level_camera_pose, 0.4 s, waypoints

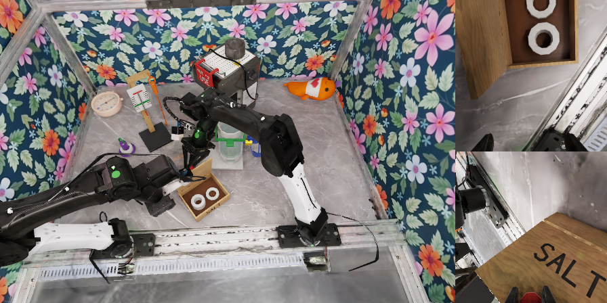R -132 718 393, -42 75 -52, 54 66 52, 16. L -193 713 278, 15 96 22, 51 11 -85, 57. Camera 875, -1 85 53, 100 1 0
R467679348458575448554566552016 L452678320515596522551511415057

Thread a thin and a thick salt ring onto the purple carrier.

R467679348458575448554566552002 L465681321515596523557511419058
